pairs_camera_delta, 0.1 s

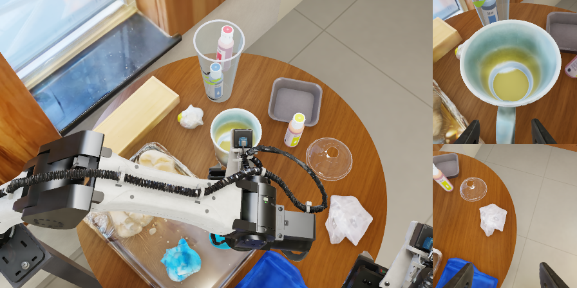R 237 173 630, 30 -29 91, 91 39 -17, 63. L 32 46 817, -4 -44 89, 100 2 6, 49. Camera 851, 0 -41 -91

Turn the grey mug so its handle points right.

R: position x=+0 y=+0 z=+0 grip=+1 | L: position x=-3 y=-5 z=-23 rotation rx=+0.0 ry=-0.1 rz=+0.0 grip=+1
